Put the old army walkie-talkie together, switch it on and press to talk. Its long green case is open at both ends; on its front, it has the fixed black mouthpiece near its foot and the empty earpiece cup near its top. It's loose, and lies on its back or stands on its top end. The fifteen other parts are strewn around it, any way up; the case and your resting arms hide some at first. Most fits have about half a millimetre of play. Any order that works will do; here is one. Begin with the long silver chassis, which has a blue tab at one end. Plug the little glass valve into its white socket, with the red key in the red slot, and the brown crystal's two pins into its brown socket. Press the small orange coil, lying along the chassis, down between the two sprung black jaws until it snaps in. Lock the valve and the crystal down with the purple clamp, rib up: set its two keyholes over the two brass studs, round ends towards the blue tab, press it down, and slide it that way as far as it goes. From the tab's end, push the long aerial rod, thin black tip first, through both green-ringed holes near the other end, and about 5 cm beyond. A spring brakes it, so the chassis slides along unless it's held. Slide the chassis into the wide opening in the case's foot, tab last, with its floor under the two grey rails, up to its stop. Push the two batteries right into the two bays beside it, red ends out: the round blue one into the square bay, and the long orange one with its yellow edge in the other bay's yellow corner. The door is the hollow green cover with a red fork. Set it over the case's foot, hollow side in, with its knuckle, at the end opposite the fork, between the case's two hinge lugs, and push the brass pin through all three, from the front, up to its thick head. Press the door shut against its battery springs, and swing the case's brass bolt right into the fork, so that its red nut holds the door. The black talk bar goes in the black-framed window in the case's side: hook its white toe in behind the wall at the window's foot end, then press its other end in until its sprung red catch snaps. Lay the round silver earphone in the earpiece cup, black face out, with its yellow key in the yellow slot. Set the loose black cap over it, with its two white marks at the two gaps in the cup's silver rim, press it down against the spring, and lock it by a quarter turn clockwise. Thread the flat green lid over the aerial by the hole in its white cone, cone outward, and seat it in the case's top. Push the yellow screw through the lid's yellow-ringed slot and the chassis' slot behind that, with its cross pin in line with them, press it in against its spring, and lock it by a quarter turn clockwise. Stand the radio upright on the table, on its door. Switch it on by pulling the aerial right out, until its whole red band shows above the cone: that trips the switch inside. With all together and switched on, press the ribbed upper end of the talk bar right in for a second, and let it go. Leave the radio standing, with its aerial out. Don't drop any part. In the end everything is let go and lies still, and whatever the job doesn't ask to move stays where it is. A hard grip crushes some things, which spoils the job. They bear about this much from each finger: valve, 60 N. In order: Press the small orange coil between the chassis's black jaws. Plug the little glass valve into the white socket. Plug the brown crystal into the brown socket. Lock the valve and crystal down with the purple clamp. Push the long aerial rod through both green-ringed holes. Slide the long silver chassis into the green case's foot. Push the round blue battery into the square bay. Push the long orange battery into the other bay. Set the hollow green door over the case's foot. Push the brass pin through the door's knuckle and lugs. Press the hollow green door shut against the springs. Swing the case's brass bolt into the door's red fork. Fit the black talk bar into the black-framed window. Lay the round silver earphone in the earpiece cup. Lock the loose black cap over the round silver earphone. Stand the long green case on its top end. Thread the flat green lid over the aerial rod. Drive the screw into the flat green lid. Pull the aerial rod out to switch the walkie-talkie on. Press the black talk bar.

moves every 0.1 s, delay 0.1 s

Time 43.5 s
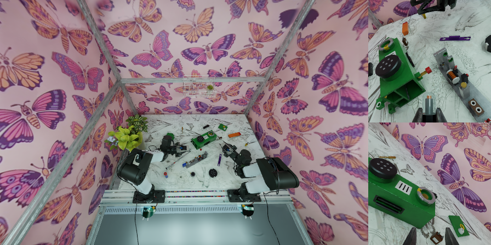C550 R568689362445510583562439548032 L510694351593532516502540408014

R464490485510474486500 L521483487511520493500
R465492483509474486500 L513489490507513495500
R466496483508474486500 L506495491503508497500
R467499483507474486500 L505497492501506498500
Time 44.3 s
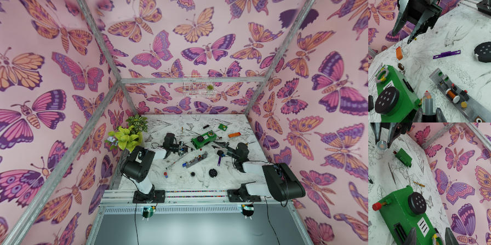C550 R550683356417513554521418553032 L515690348596526504490550414014

R470507480507474487500 L502499499
R470508480506474486500
R472510480505476487500
R476511481503479488500
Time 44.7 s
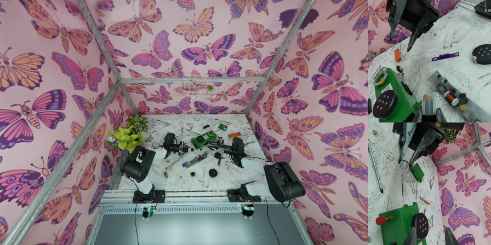C550 R541681353408519535499411545032 L516690347597525503489549414014

R481513482501482490500
R488512485499487493500
R490510486499488494500
R490508487499489495500
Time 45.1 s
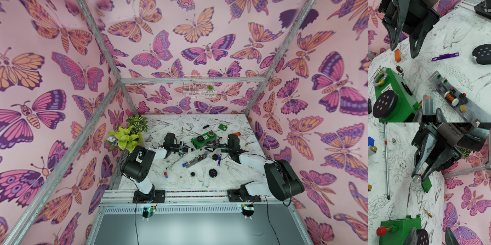C550 R535683350406527522483410539032 L516690347597525503489549414014

R489505488500488495500
R489504488499489495500
R489505488499489495500
R490505487499489496500
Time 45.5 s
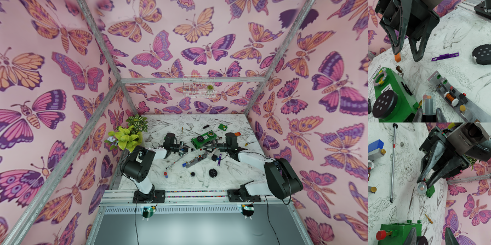C550 R532683349406531516475409534032 L516690347597525502489549414014

R493506489497492497500
R495505490496494499500
R497503491496495500500
R497502492496496500500
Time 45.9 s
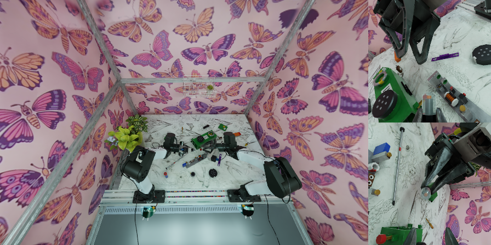C550 R531684348407534513472410532032 L516690347597525502489549413014

R497501492496496500500
R497501493497496500500
R497500494497496501500
R498501496498498501500
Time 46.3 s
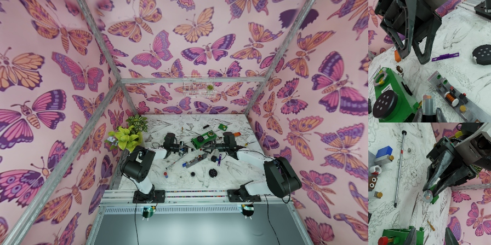C550 R531684347407534510471410533032 L516690347597525503489549414014

R499500497
hold
hold
hold
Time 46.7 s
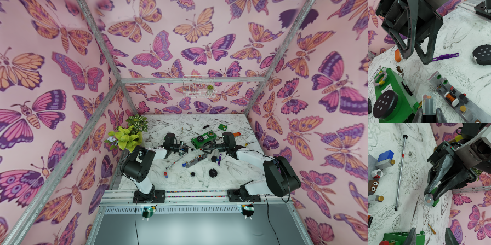C550 R530684346406534508471410533032 L516690347597525503489549414014

hold
R492504500
R484507500499500501500
R485508501
R487510504
R490509507501503499500
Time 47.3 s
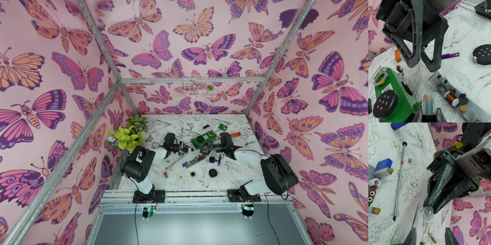C550 R525685345405532504471411534032 L516690348597525503490549414014

R489509506501503499500
R492509507501503499500
R493506508501504499500
R494505508502504499500
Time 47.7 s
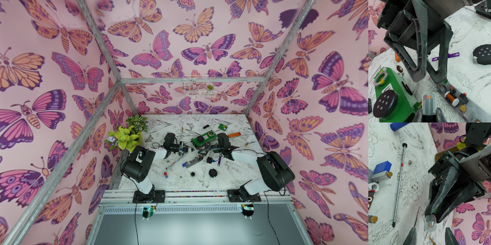C550 R522687344405532504471411534032 L516690348597525503490549414014

R493505508502504499500
R492506508502504499500
R492505508501504499500
R495504508502503499500
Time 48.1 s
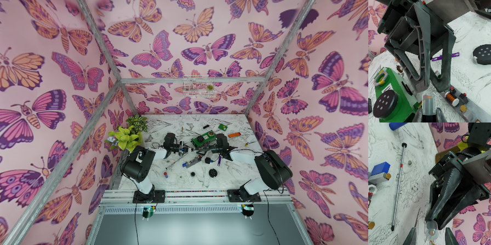C550 R519688344406533504470411535032 L516690348597525503490549414014

R498501509502503500500
R500500509502504500500
R500500509502504500500
R500500509502503500500
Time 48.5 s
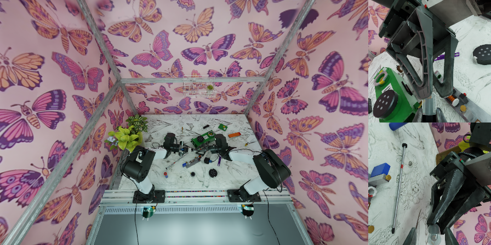C550 R519689344406533504471411535032 L516690348597525503490549414014

R500501508502503499500
R500501507502503499500
R500499506502502500500
R500498504
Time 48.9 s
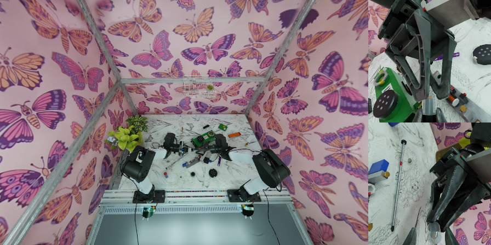C550 R519689346406533506471411535032 L516690348597525503490549414014

R500498502
hold
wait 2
R501500501500500500495
R502500502500501500495
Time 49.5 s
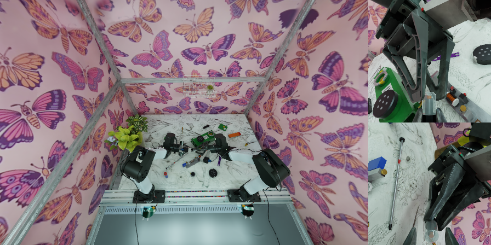C550 R519689346406533507471410534030 L516690348597525503490549414014

R501500501500501500490
R501500500500500500490
R501500500500500500490
R501501500500500500490
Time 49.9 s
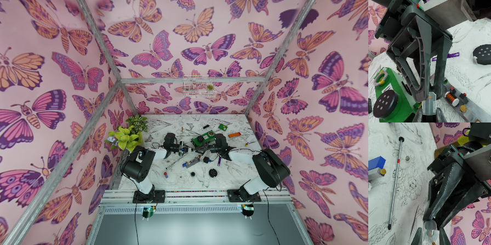C550 R519689346406533507471410534018 L516690348597525503490549414014

R501501500500500500492
R501500500500500500493
R501500500500500500495
R501500500500500500495 L500500500500500500514
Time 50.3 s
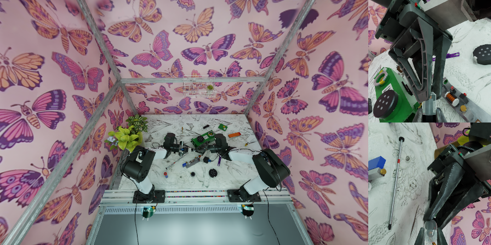C550 R519689346406533507471410534015 L516690348597525503490549414014

R501500500500500500505 L500500500500500500513
L500500500500500500508
hold
L493498500
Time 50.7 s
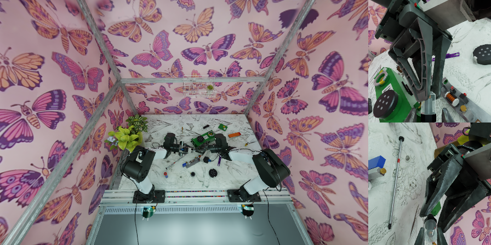C550 R519689347406533507471410534015 L516690348597525503490549414027

L487497501
L483496500
L485493499
L488491496
L490490495
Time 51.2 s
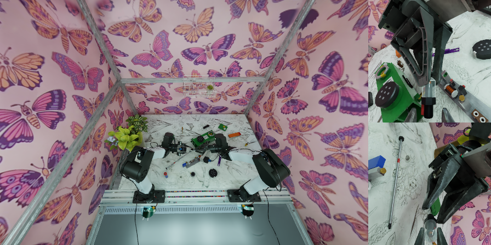C550 R519689347406533507471410534015 L512691348596527504490548413027

L489490496
L488490496
L489489496
L490489496
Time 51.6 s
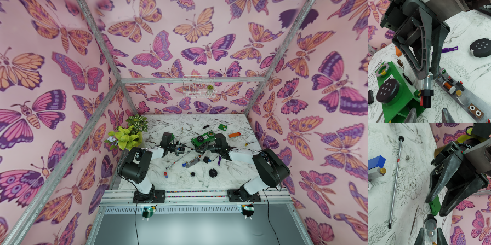C550 R519689347406533507471410534015 L509690348596527504490548413027

L493489497
L496490497
L497489498
L498489499502501498500
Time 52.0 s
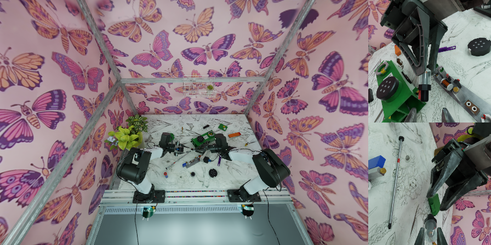C550 R519689347406533507471410534015 L508691348596527503489548413027

L498488499502501498500
L498488499502501498500
L498490499502501498500
L499494500
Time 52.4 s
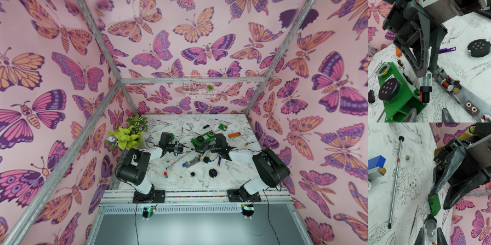C550 R519689347406533507471410534015 L507688347596526503490549413027

L500497501
L500498501
L500499502
L500500501
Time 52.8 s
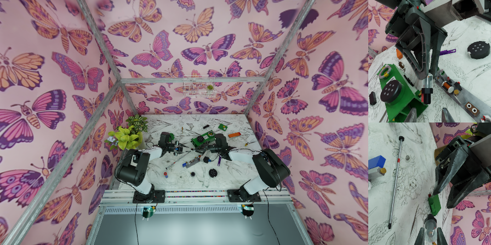C550 R519689347406533507471410534015 L507688347597526503489549414027

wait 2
R497500497495505497500 L489498497499494505500
R495501494490509494500 L477497494499488510500
R494500494486515491500 L467497491499483514500
R493501495484518490500 L463505488496480518500
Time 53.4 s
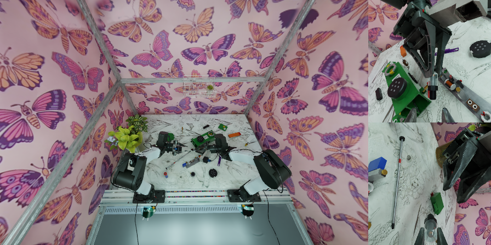C550 R518688345408537509470414540015 L502682347595529512494553415027

R495503498483520488500 L461515487492479520500
R497504501482522488500 L460520487490478521500
R497501503482523488500 L458521486489478521500
R497500503483523488500 L458522485489478521500
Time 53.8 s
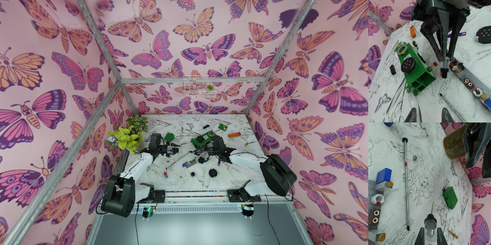C550 R516690342415549516468426559015 L491678344586542530504553415027

R497499502483523488500 L458523485489478521500
R498500501483523488500 L457522485489477521500
R499500500483523488500 L456523486490477521500
R499500500484523488500 L455522487490477521500
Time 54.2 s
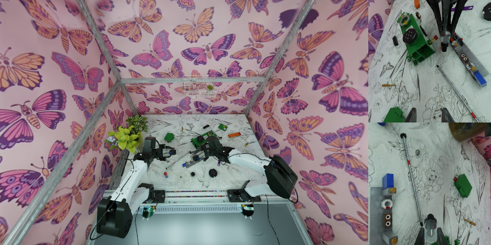C550 R514690341425562521472440575015 L480679339570557544512551415027

R499500500484523488500 L455522488491477521500
R499502499484523488500 L455521488491476520500
R500507498483523487500 L454519488492476520500
R500509497482523486500 L453518489493476520500
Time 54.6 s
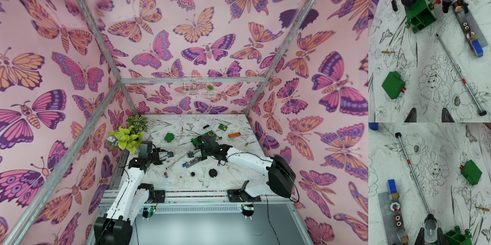C550 R512688340435572524481454587015 L469682335549569553520550416027

R500509497482523486500 L452518489493475520500
R500507496483522487500 L452517489494475520500
R501506495484522487500 L451516489495475520500
R501507494484522486500 L450516488495475520500
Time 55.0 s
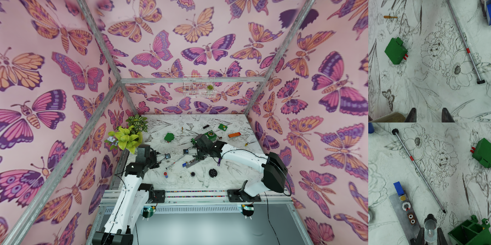C550 R511689340447582522492470595015 L459684332528576559527553420027

R501508494484522486500 L462514491495481515500
R501511493484521486500 L474513494495486510500
R502516492484520486500 L484512496496491506500
R501520492484519487500 L489510498497494504500
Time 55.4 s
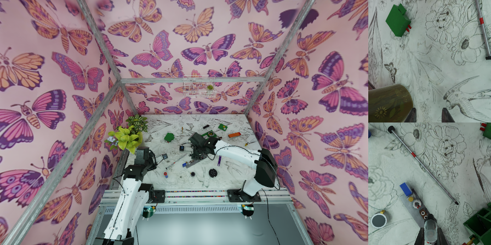C550 R509691338461591515510487599015 L450685330509579561532555423027

R501526492487517488500 L492510498497495503500
R501528493490514490500 L493509498497496503500
R501522494494510492500 L495508499498496502500
R499518497497507495500 L497505500
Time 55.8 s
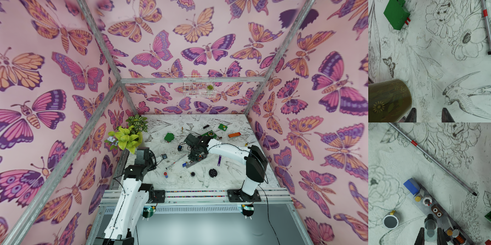C550 R510698336472596508523499597015 L448687330505580560534555424027

R498516499499504497500 L499503500
R497517500500503497500
R497519500500502497500
R498518499500502497500
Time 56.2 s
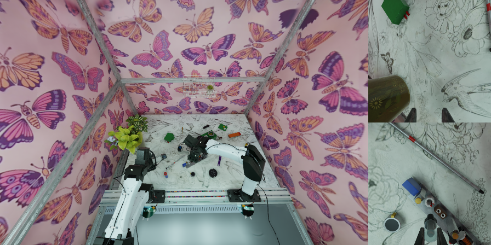C550 R510701336474596507526500597015 L447687329503581559535555424027

R498517499
R498516499
R498517500
R498518499
